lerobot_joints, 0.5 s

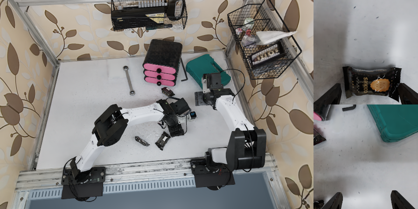R joints 0 72 50 -39 1 0, 305 -305 130, 49 0 -87, 0 -100 0, 64. L joints -65 131 102 -45 5 15, 204 -161 30, 4 -30 -95, -99 -15 0, 80. Camera -193 -37 969, 50 -3 -87, -8 -100 -1
{"right_j1.pos": 0.1, "right_j2.pos": 71.9, "right_j3.pos": 49.6, "right_j4.pos": -38.8, "right_j5.pos": 0.6, "right_j6.pos": -0.2, "right_grip.pos": 72, "left_j1.pos": -64.5, "left_j2.pos": 131.3, "left_j3.pos": 102.4, "left_j4.pos": -44.7, "left_j5.pos": 5.0, "left_j6.pos": 15.4, "left_grip.pos": 89}

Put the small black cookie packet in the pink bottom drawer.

{"right_j1.pos": 0.1, "right_j2.pos": 71.9, "right_j3.pos": 49.6, "right_j4.pos": -38.8, "right_j5.pos": 0.6, "right_j6.pos": -0.2, "right_grip.pos": 72, "left_j1.pos": -57.4, "left_j2.pos": 107.0, "left_j3.pos": 77.6, "left_j4.pos": -39.7, "left_j5.pos": 1.6, "left_j6.pos": 6.4, "left_grip.pos": 85}
